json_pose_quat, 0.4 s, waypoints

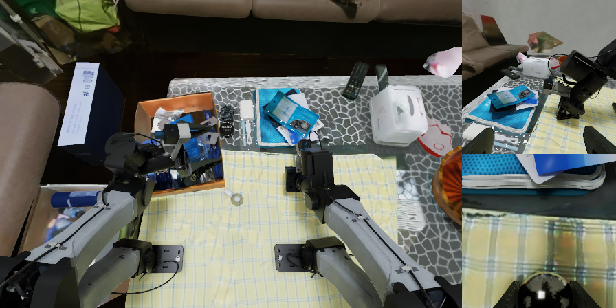R 242 -212 17, 49 0 -87, 0 -100 0, 47. L 257 36 218, 26 -97 -1, -97 -26 1, 84. Camera 51 -5 698, 36 -1 -93, -1 -100 0
{"right": {"position": [0.242, -0.212, 0.017], "rotation": [0.002, 0.968, -0.001, 0.252], "gripper": 0.047}, "left": {"position": [0.257, 0.036, 0.218], "rotation": [0.432, 0.566, -0.427, 0.557], "gripper": 0.084}}

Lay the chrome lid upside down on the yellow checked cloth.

{"right": {"position": [0.243, -0.211, 0.017], "rotation": [0.002, 0.967, -0.001, 0.254], "gripper": 0.045}, "left": {"position": [0.257, 0.036, 0.217], "gripper": 0.085}}
